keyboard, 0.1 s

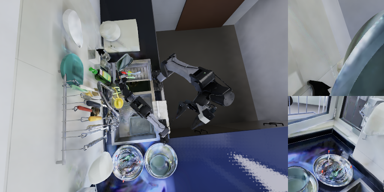R 194 548 -32, -59 19 -79, -81 -22 55, 92. L -211 874 343, -27 -37 89, 87 31 39, 14. Camera 1065, 0 99 16, 100 0 0

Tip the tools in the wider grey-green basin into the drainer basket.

R> x1 L> d1 s3 l1 x14
